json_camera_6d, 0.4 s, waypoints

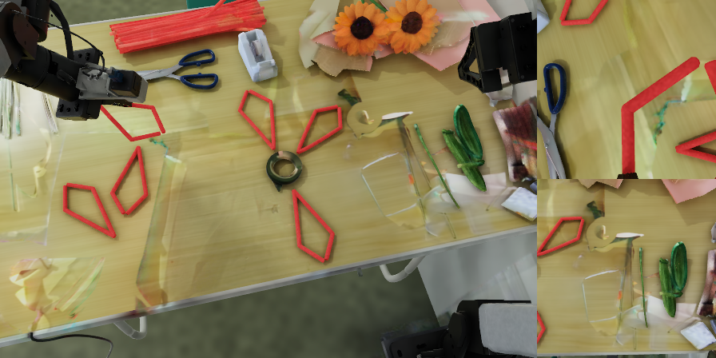R 274 -134 522, -12 0 99, 98 -19 12, 92. L -230 -122 714, 54 18 82, -15 98 -12, 2. Camera 703, 3 -46 -89
{"right": {"position": [0.274, -0.134, 0.522], "rotation": [-0.188, -0.982, -0.027, 0.975, -0.190, 0.115], "gripper": 0.092}, "left": {"position": [-0.230, -0.122, 0.714], "rotation": [0.829, 0.060, -0.556, -0.151, 0.981, -0.120], "gripper": 0.002}}

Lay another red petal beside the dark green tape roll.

{"right": {"position": [0.274, -0.134, 0.522], "rotation": [-0.187, -0.982, -0.029, 0.975, -0.189, 0.115], "gripper": 0.092}, "left": {"position": [-0.067, -0.103, 0.692], "rotation": [0.845, -0.099, -0.525, 0.008, 0.985, -0.173], "gripper": 0.000}}
